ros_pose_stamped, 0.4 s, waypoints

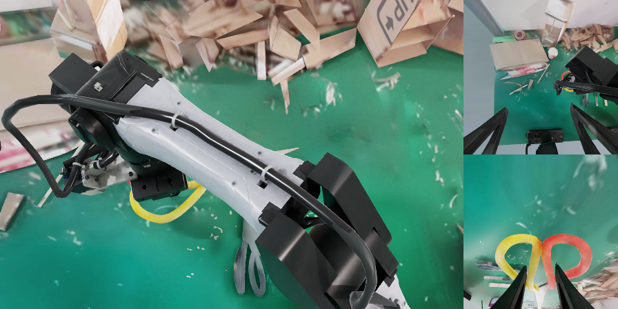R 316 81 65, 3 -11 -99, 99 16 1, 39. L 270 267 313, 49 -2 -87, -1 -100 1, 92. Camera 53 14 803, 36 -3 -93, -7 -100 0
right_pose: {position: {x: 0.3158, y: 0.0814, z: 0.0645}, orientation: {x: 0.648, y: 0.759, z: -0.035, w: 0.047}}
right_gripper: {position: 0.0392}
left_pose: {position: {x: 0.2704, y: 0.2669, z: 0.3135}, orientation: {x: 0.967, y: -0.001, z: 0.254, w: 0.008}}
left_gripper: {position: 0.0918}

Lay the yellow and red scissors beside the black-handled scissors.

right_pose: {position: {x: 0.2892, y: 0.0874, z: 0.0644}, orientation: {x: 0.509, y: 0.858, z: -0.030, w: 0.053}}
right_gripper: {position: 0.0258}
left_pose: {position: {x: 0.2704, y: 0.2669, z: 0.3135}, orientation: {x: 0.967, y: -0.002, z: 0.255, w: 0.008}}
